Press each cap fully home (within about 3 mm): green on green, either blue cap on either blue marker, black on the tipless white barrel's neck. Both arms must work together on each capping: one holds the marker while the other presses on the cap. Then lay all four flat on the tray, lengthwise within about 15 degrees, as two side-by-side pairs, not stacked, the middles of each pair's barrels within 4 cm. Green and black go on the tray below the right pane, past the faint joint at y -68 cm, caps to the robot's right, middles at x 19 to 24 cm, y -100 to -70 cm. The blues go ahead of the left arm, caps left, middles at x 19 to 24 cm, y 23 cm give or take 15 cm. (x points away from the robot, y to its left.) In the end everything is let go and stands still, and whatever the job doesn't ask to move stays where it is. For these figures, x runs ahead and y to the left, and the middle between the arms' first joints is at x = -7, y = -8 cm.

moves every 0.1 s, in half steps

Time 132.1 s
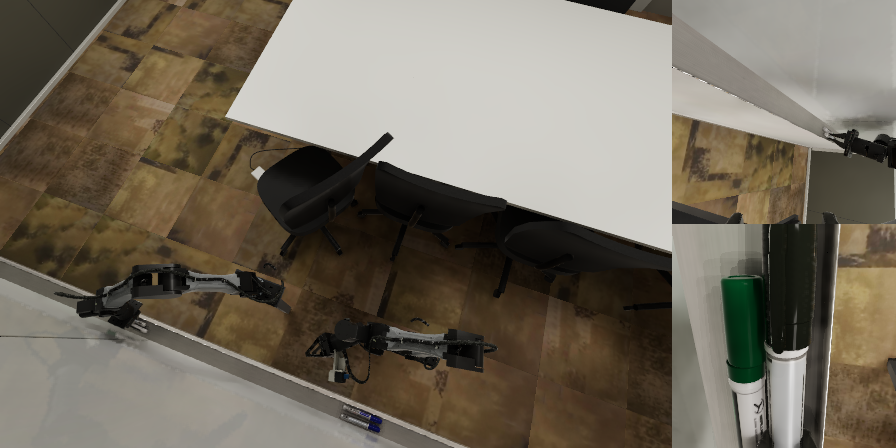C570 R307826272485596477536527590013 L477789242415541467455411505037

R498492490
R499492496
R498492501
R498492501
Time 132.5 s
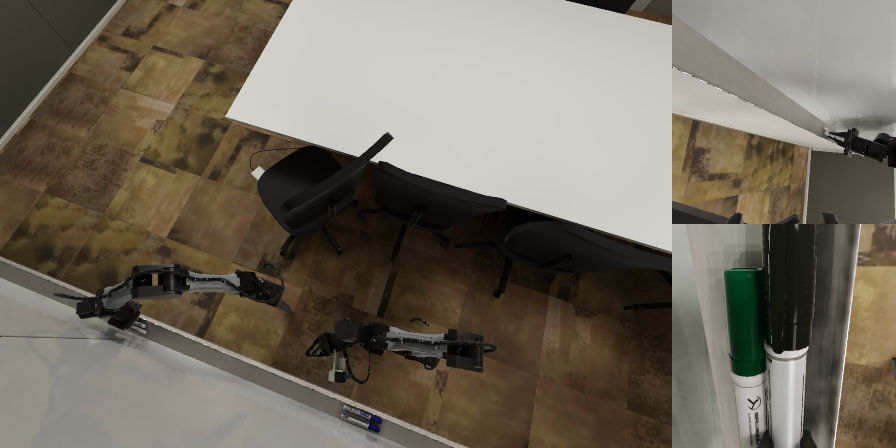C570 R307826271485596476535528589013 L477789242415541467455411505037

R498492501
R498494501
R498494501
R498494501
R499494503
R499494503
R498494501
R498494501
R498494501
R498496501
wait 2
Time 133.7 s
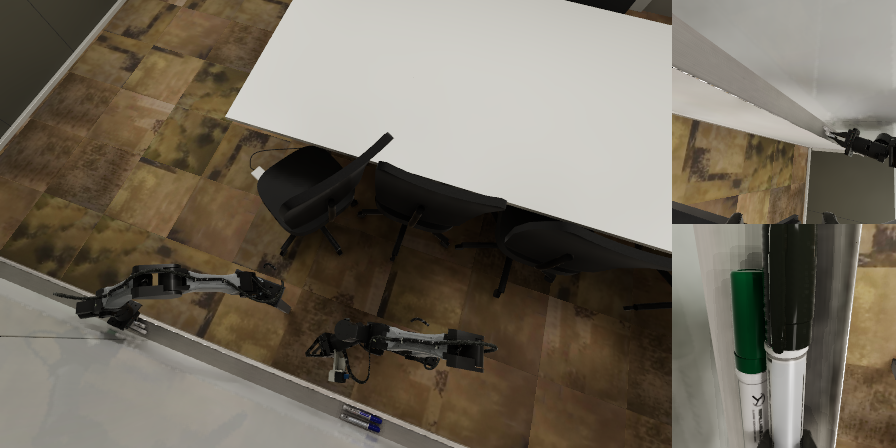C570 R307826271485596476535528589013 L477789242415541467455411505038

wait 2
R500500506
R502500510502500499490
R504502511
R506506511504498499490
R505508509
R504512509
R504514509
R505516509
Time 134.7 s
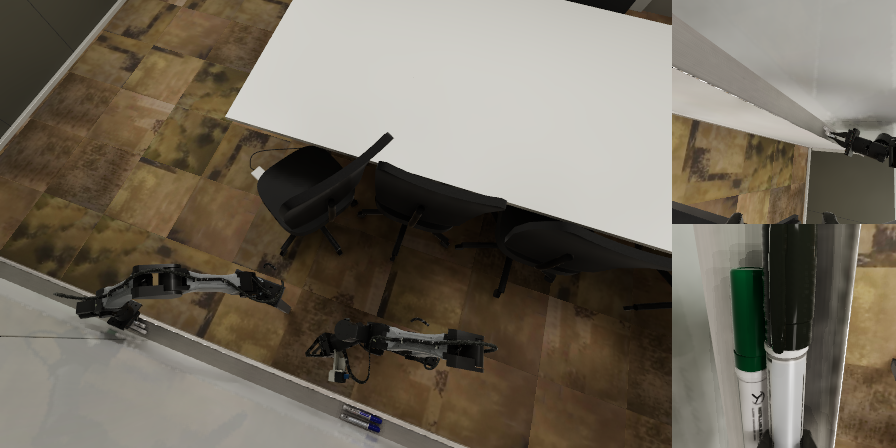C570 R307826271485596476535528589013 L477789242415541467455411505038

R505514509
R503512507
R501510508
R501510508
R501510508
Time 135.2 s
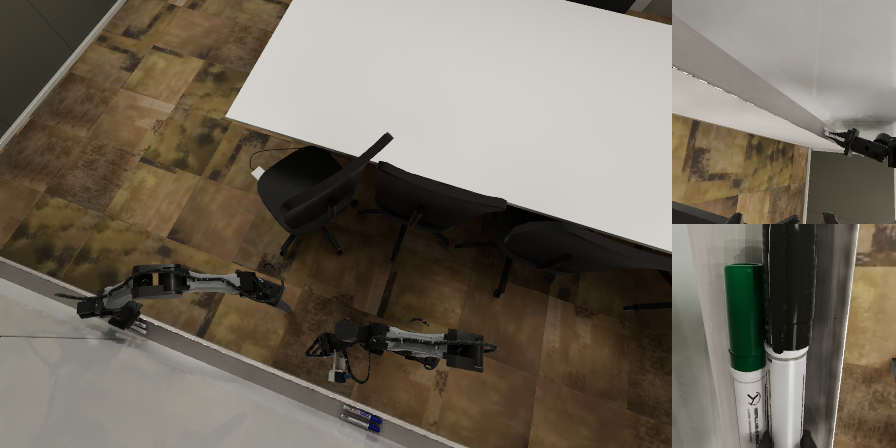C570 R307826271485596476535528590013 L477789242415541467455411505038

R503510507
R503510507
R502508506
R500506504
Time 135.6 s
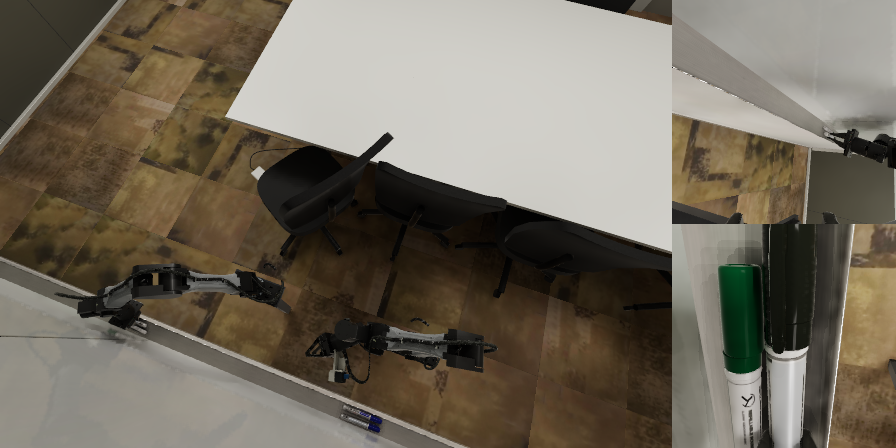C570 R308827272485596476534527590013 L477789242415541467455411505038

R501506502
R501506502
R500504500
R500504500
R500504500
R502504499
R502504499
R502504499
R500504500
R500504500
R502504499
R500504500
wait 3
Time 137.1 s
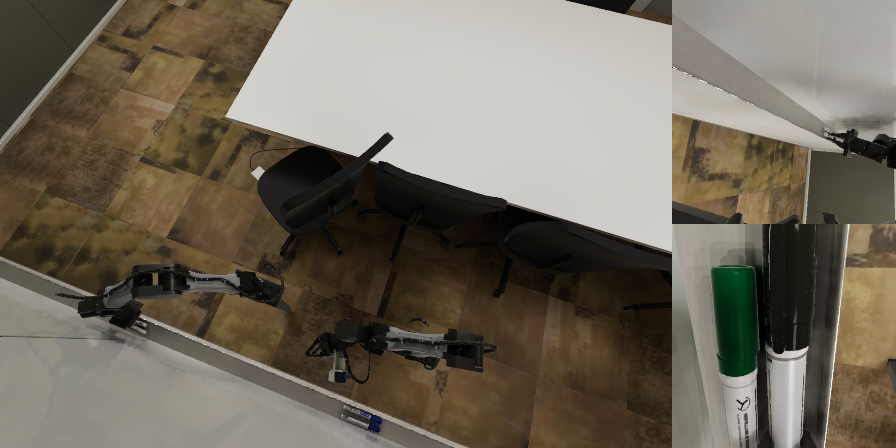C570 R308827272485596477534527590013 L477789242415541467455411505038

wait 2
R500498500
R501494502
R501494502500502500514
R501492502500502500509
R498492501500500500507
R501494504
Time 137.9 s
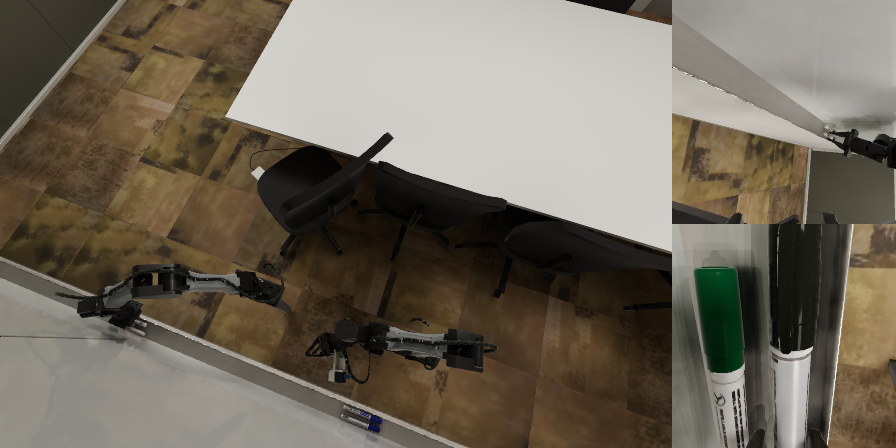C570 R307827272485596476534527590022 L477789242415541467455411505038

R503474507
R504458511
R515432516
R525410516
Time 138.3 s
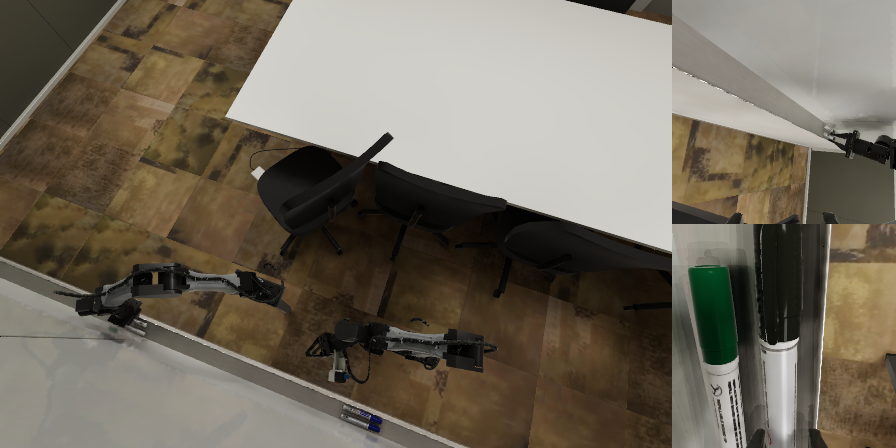C570 R309825274488597477536526590022 L477789242415541467455411505038

R542402510
R551396504499498509500
R554416501499498509500
R556442500
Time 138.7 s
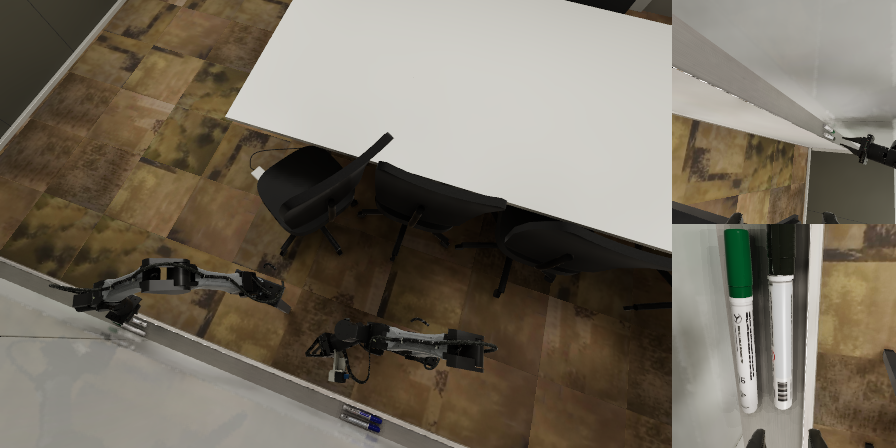C570 R314812275485596477535527590022 L477789242415541467455411505038

R540468498
R525478499
R516480496
R511478496
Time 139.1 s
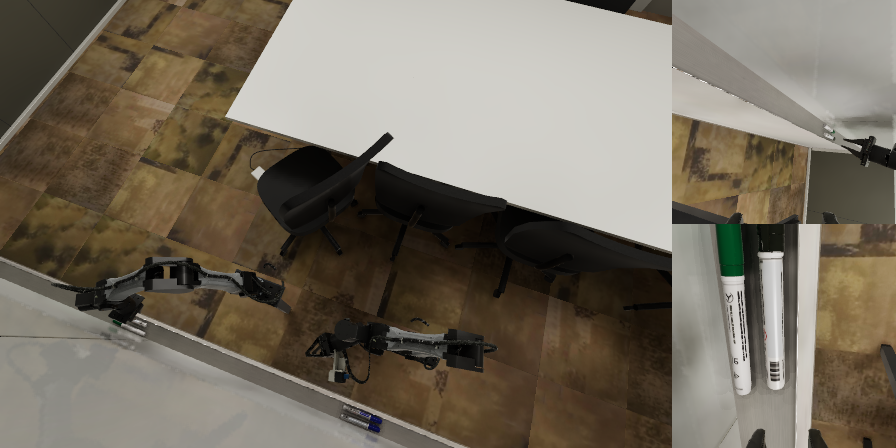C570 R317811276486596477536526590022 L477789242415541467455411505038

R511478496
R511478496
R509480496
R505484496
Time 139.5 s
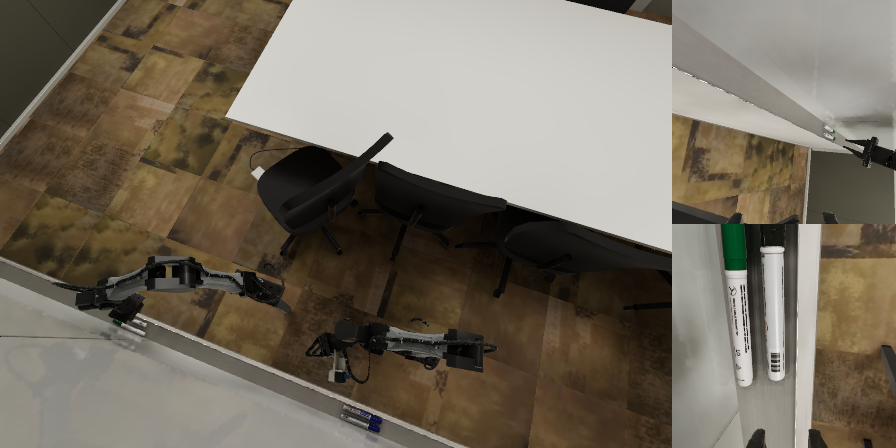C570 R318809276485596477535527590021 L477789242415541467455411505038

R502494495
R502502495
R503504497
R502504499
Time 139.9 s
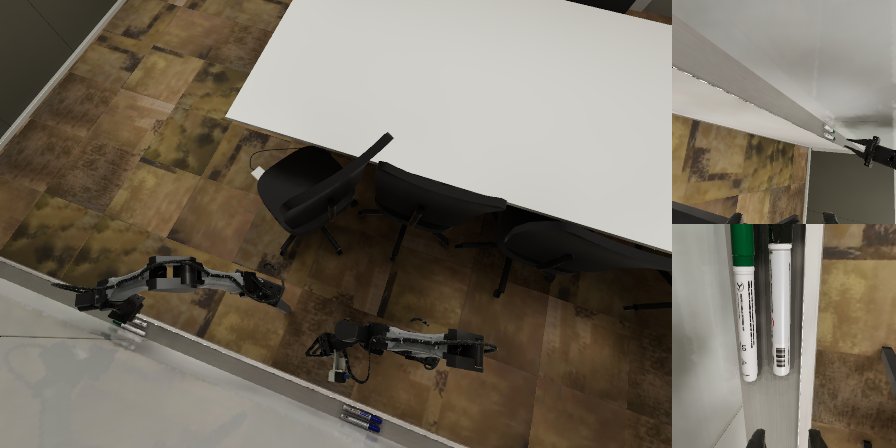C570 R318808275484596477534527590021 L477789242415541467455411505038

hold
hold
hold
hold
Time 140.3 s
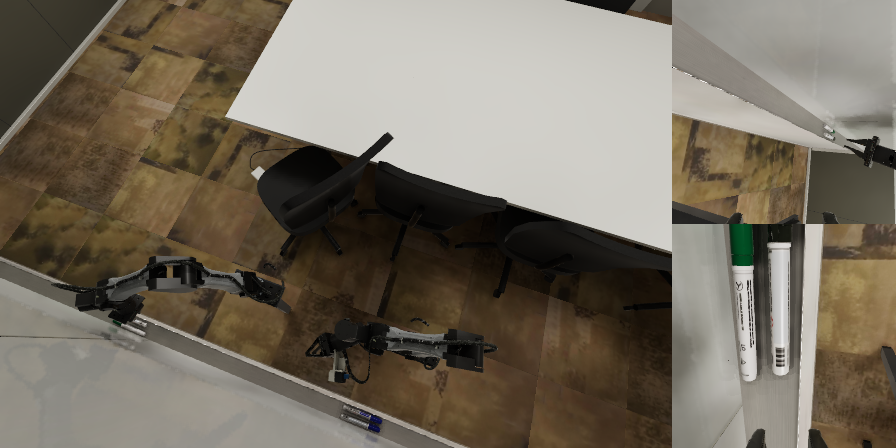C570 R318808275484596477534527590021 L477789242415541467455411505038

hold
hold
hold
hold
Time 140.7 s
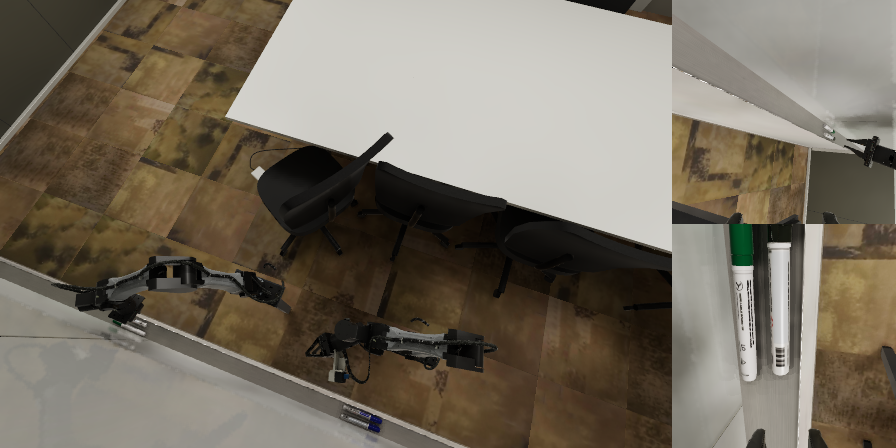C570 R318808275484596477535527590021 L477789242415541467455411505038

hold
hold
hold
hold
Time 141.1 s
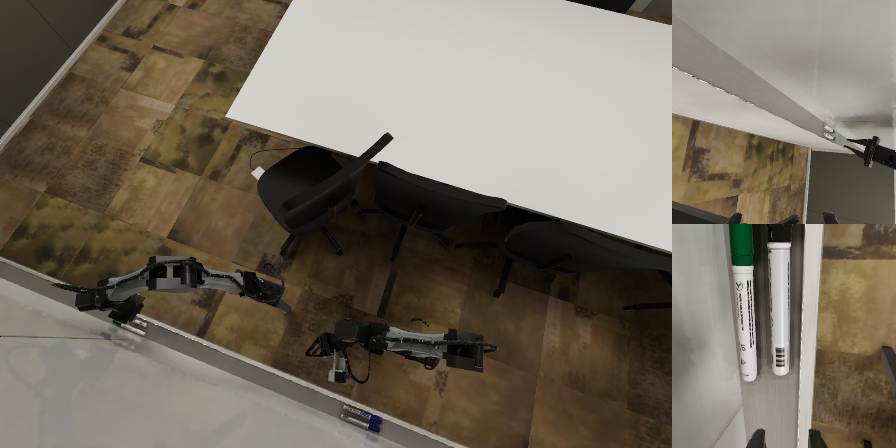C570 R318808275484596477535527590021 L477789242415541467455411505038

done
